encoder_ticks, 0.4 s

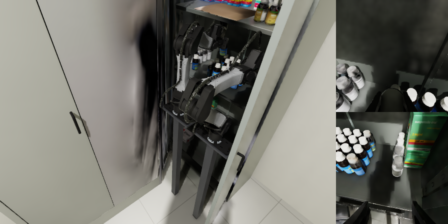R joints 0 42 40 -29 -9 -5, 277 -101 197, 84 15 -52, 17 -98 0, 56. L joints 15 91 60 19 0 0, 488 253 230, 94 24 -22, 25 -97 0, 29. Camera -564 -450 696, 48 58 -66, 77 -64 0
2047,2530,2499,1719,1949,1987,56,2216,3087,2732,2260,2049,2049,29

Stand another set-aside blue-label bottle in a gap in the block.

2047,2530,2499,1719,1949,1987,56,2217,3201,2786,2173,2049,2053,0
